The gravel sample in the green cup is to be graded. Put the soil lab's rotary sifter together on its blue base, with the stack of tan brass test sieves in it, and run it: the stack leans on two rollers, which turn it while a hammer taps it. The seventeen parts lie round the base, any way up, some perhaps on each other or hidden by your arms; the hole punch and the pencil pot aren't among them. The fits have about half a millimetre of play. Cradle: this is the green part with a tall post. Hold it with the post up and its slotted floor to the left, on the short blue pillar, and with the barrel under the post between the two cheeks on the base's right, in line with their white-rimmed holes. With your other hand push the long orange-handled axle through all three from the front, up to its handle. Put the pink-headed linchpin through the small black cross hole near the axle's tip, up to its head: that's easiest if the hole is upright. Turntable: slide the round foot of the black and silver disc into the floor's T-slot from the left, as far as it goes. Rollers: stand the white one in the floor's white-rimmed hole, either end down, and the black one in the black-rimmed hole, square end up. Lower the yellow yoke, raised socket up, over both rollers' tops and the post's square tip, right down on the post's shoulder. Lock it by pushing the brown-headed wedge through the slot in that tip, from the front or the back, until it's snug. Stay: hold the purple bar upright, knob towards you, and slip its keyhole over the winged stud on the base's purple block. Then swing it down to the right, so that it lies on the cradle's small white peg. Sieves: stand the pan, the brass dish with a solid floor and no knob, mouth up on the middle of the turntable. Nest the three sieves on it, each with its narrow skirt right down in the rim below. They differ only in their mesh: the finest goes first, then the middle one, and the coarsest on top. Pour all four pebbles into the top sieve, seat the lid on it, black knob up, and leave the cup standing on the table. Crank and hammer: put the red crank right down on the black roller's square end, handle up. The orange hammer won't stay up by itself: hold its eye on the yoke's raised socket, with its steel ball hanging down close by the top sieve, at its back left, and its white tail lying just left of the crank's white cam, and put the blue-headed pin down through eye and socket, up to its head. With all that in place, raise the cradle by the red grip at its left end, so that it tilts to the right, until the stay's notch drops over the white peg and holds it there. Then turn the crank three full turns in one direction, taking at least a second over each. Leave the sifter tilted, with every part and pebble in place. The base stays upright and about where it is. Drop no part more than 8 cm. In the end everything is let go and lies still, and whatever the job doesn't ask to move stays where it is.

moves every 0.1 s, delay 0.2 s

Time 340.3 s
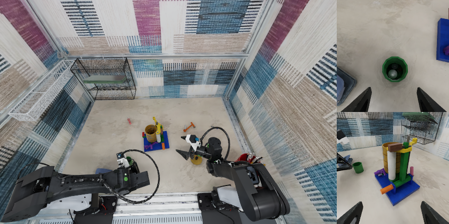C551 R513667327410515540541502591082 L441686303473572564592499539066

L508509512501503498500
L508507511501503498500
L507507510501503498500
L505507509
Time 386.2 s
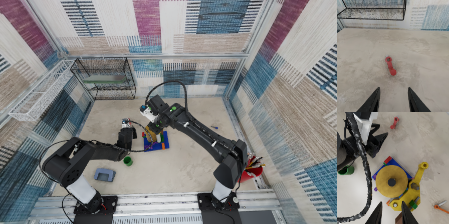C551 R479646342459586531560500580026 L432682365481538591598503519040

R500503500 L494505519505493498500
R500503500 L495504515504494499500
R500502500 L494502513503495499500
L495500512503496499500
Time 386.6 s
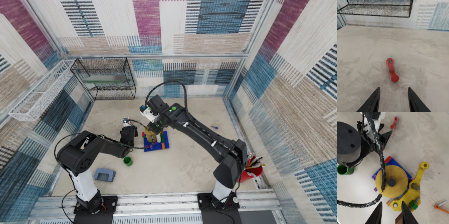C551 R479647342460586530560500580026 L431687370477536590597502524040

L495499512503497499500
L496500511502497500500
L496502511
L497502511
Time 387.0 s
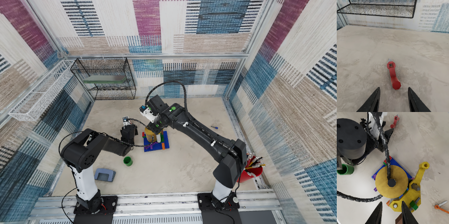C551 R479647342460586530560500580026 L430688373475535590596501527040

L497502509
L499501506
L501500505
L501499504
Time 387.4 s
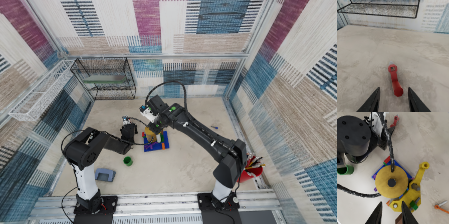C551 R479647342460586530560500580026 L428689375473535590596501528040

L501499504
L501499503
hold
hold
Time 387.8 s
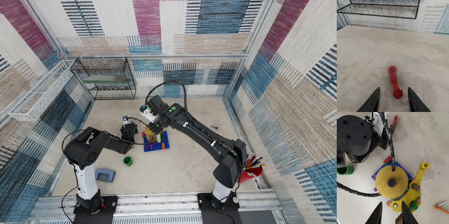C551 R479647342460586530560500580026 L428689376473535590596501528040

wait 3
L498495498499499500500
L498490497498498501500
L497475498500497499500
L497458500503495498500
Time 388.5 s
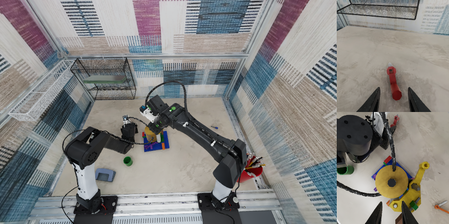C551 R479647342460586530560500580026 L429689376473535590596501528040

L498462501506493497500
L499479501505492496500
L498505497501493497500
L499517495499495498500
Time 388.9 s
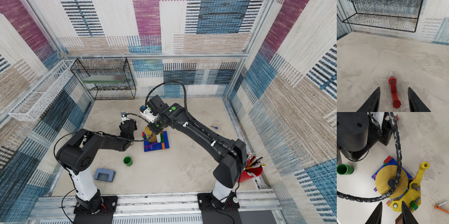C551 R479647342460586530560500580026 L428679378469531590594498533040

L500520495499496499500
L501514497501497499500
L502507497502497498500
L502505498502498498500
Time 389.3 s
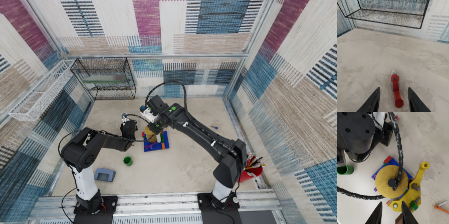C551 R479647342460586530560500580026 L427684377466533588593499536040

L502506497
L501508497
L501509497
L501507496
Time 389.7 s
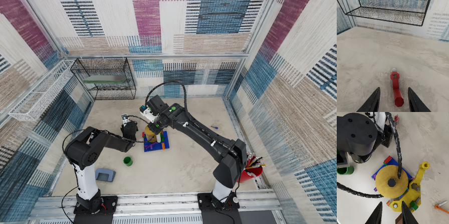C551 R479647342460586530560500580026 L427687377466532588593498537040

L501504496
L501502496
L501502496
L501503496
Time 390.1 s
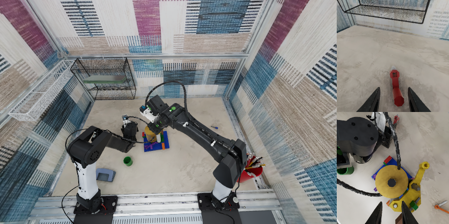C551 R479647342460586530560500580026 L427688378466532588593498537040

L500503496
L499503496
L499504496
L499503497
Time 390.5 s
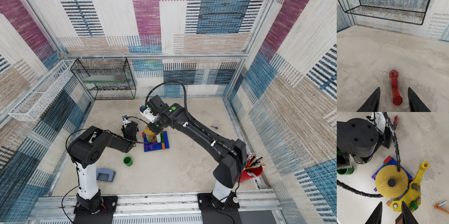C551 R479647342460586530560500580026 L428688377465532588593496537040

hold
hold
hold
hold
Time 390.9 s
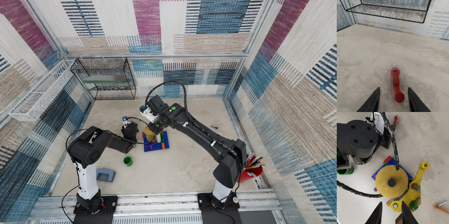C551 R479647342460586530560500580026 L427688377465532588593497538040

L498503509
L496505516
L495505521
L495500523502501499500
L497496519503501499500
L499497516502502500500
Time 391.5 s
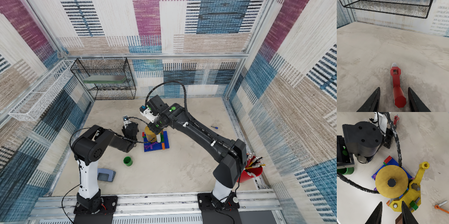C551 R479647342460586530560500580026 L426692380464533587592497539040

L500497515
L499496516
L498496516
L498496516
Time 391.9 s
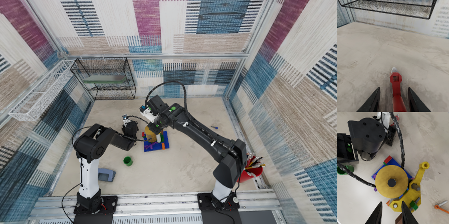C551 R479647342460586530560500580026 L425693382464532587592497539040

L498497515
L499497513
L500496510
L501495509
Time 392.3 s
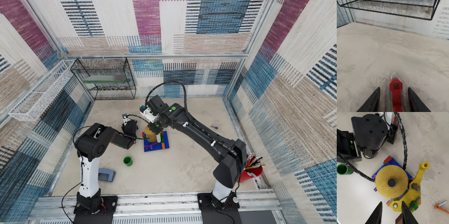C551 R479647342460586530560500580026 L424693385464532587592496539040

L501495508
L501495508
L501495508
L501495506
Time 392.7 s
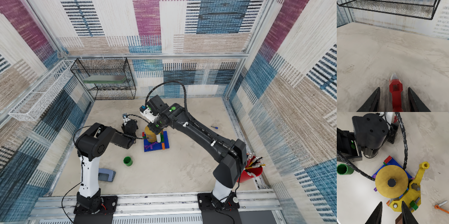C551 R479647342460587530560500580026 L424693385464532588592497539040

L501497504
hold
hold
hold
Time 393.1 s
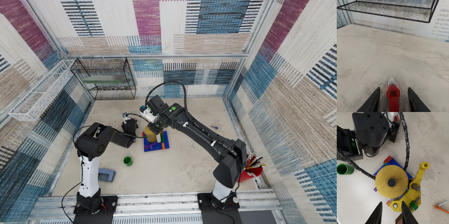C551 R479647342460587530560500580026 L425692387465532588593496537040

hold
L499500500500499499460
L499500500500499499460
L500500500500499500483
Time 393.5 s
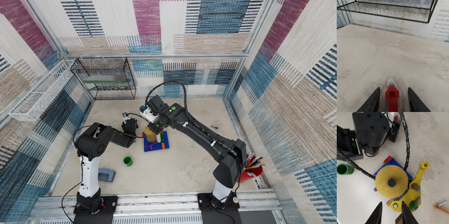C551 R479647342460587530560500580026 L425692387466531588593496537017

L499501499500499500483
L499501499500500500483
hold
hold
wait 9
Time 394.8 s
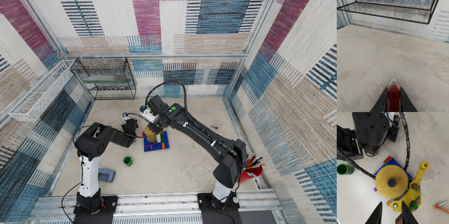C551 R479647342460587530560500580026 L424692387466531589593496537017

hold
hold
R512486496503501506500 L502489497496501501490
R524471491506501513500 L502478494493502502490
R537455487510502519500 L513460487489507502490
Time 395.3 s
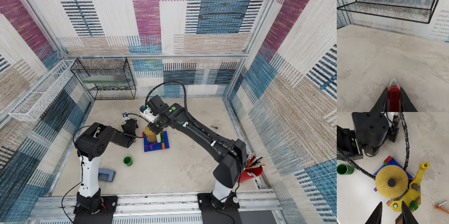C551 R479647341460587530560500580026 L424692387465531588593496537017

R540434488516501524500 L524443482488511501490
R536428488519500525500 L535434477487515500490
R534435487519498523500 L542439473485518501490
R535445488518498520500 L543450473483519501490
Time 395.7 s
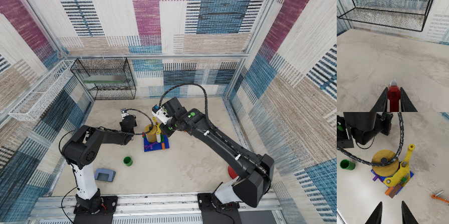C551 R493639337451579537564503577026 L427680384470537588594499533017

R538449488518499517500 L540457473482519502490
R523461492514498512500 L536465472481518503490
R506472495511497508500 L533469470482517503490
R495484499507496505500 L526476473485514503490
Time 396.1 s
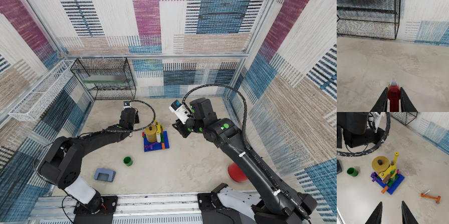C551 R508625333441563550567503574026 L439662378486547587599501516017

R493491500504496503500 L526475473486514502490
R494491500504497503500 L527471473487514502490
R494490500504497503500 L530464473488515501490
R495491501504498502500 L533461471489516500490
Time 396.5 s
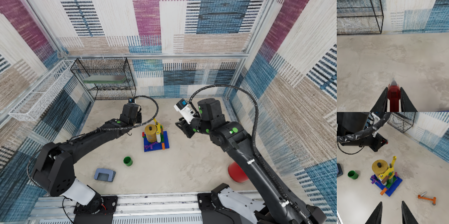C551 R510621333438559552566502575026 L449656372497561579600504500017

R497493500503498502500 L533462469488516500490
R498495500 L530467470488515500490
R499497499 L531471470487515500490
L533479470486516501490
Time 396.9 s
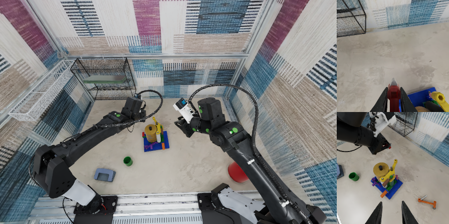C551 R508620333436556553564501576026 L459647367508567574599503487017

L530488472486515502490
L531493471486515503490
L528494473487514503490
L527493475489513502490
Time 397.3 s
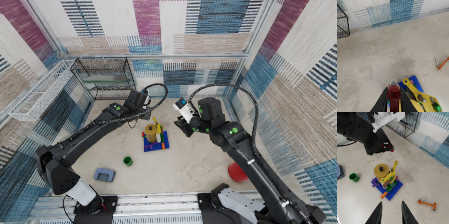C551 R508619333436555553564501577026 L470639362519574565596499473017

L521493478491510501490
L514500480492508501490
L509504484494506502490
L507506486495505502490
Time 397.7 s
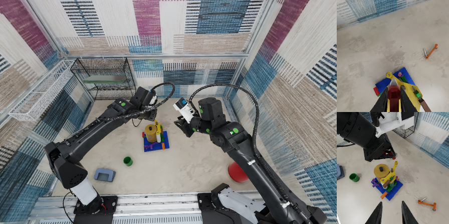C551 R508619333435555553564501577026 L478638357525579556593497464017

L506506488496505501490
L506505489497505501490
L505506489497504501490
L506507490497504501490
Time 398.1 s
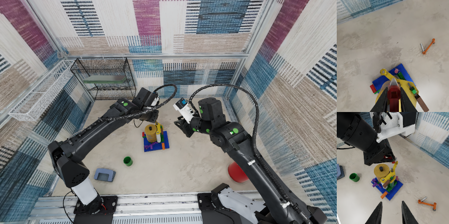C551 R508619333435555553564501577026 L480640355526582551592496461017

L507507490498504501490
L506504492498504501490
L505502493499503501490
L504499494
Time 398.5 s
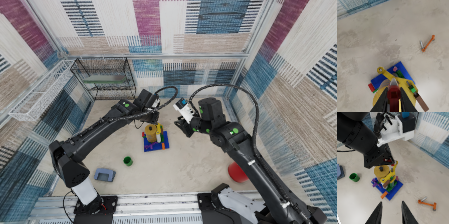C551 R508619333435555553564501577026 L480643354526583549591495459017

L503497494
L503497494
L503497495
L502497495
L500497496
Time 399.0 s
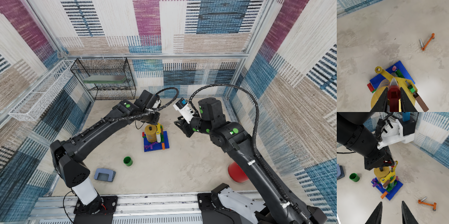C551 R508619333435555553564501577026 L481644353526584548591495458017

L499497497
L499497498
L499497498
L499497499
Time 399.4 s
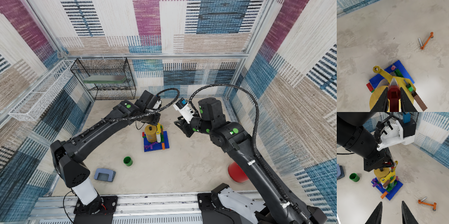C551 R508619333435555553564501577026 L482644353526584548590496457017

L500496500
L500496500
L500496500
L500496500
L500496500
L501499500500502500490
L501502501500505501490
L502505501500507502490
L501506501500507502490
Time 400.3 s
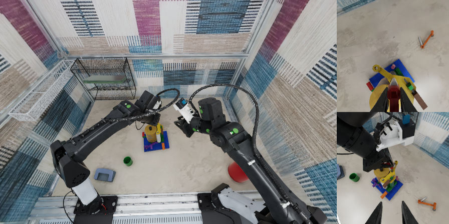C551 R508619333436555553564501577026 L482644352527584547590496456017

L501506501499505501490
L500506502499503501490
L500506502
L499505503
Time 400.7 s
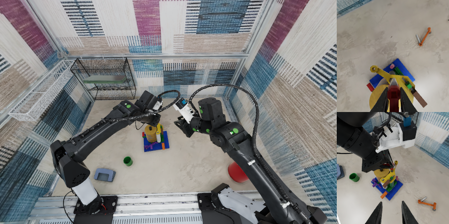C551 R508619333436555553564501577026 L482644351528585545587497450017

L499505503
L499505503
L499505503
L499505503
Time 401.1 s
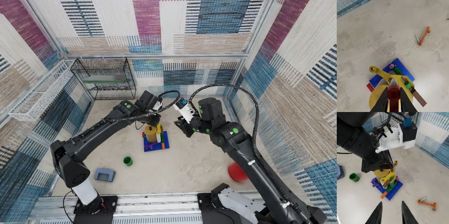C551 R508619333436555553564501577026 L483644351529585545586498450017

L499505503
L500505502
L500504501
hold
hold
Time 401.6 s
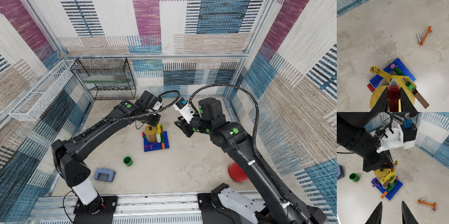C551 R508619333436555553564501577026 L482646352528585544587498450017

hold
L500502501
L500503501
L500503501
L500504501
L500504500
L500504500
